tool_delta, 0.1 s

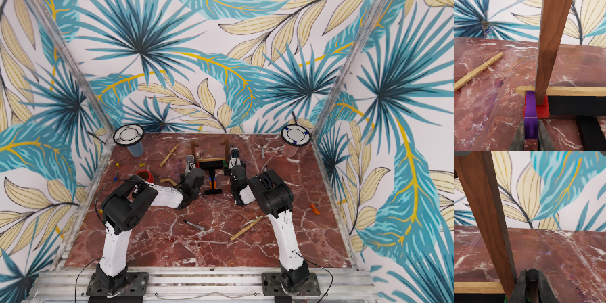R 40 829 635, -12 11 99, 99 0 12, 13. L -148 845 569, -11 40 91, 99 0 12, 13. Camera 911, 2 78 63, 100 -2 0

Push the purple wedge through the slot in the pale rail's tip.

R500500500500500500487 L502500502498500500487
